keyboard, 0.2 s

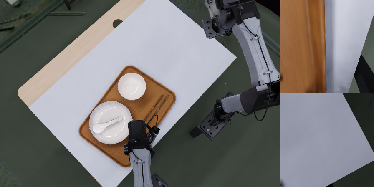R 257 933 482, -7 96 25, 96 0 27, 14. L -3 1156 58, 1 100 -2, 82 -2 -58, 39. Camera 1175, 0 97 26, 100 0 0

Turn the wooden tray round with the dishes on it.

R> x1 L> f3 x1
